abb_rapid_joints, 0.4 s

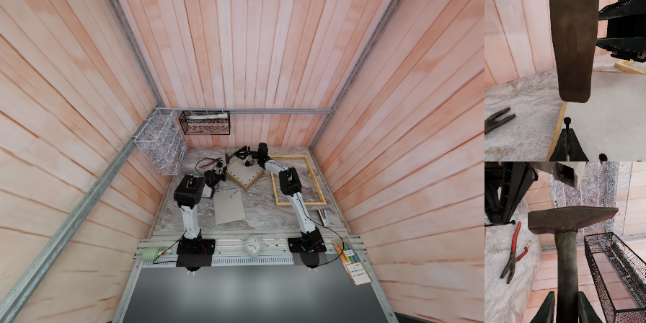R joints 22 153 122 32 -65 -81, 537 82 166, 5 100 1, 15 -2 99, 21. L joints -9 117 41 68 22 3, 469 164 94, 85 -51 -13, -52 -86 0, 1. Camera -114 66 878, 63 -2 -77, -2 -100 1
T_ROB_R: MoveAbsJ [22.0,152.5,122.4,31.8,-64.6,-80.5], vmax, fine, tool0;
T_ROB_R: g_MoveTo 20.9;
T_ROB_L: MoveAbsJ [-9.0,117.0,40.9,68.3,21.5,2.9], vmax, fine, tool0;
T_ROB_L: g_MoveTo 1.3;

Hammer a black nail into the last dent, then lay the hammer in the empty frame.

T_ROB_R: MoveAbsJ [22.6,151.0,120.9,32.9,-63.1,-81.0], vmax, fine, tool0;
T_ROB_R: g_MoveTo 0.0;
T_ROB_L: MoveAbsJ [-9.0,120.6,40.8,71.1,21.6,3.4], vmax, fine, tool0;
T_ROB_L: g_MoveTo 0.0;
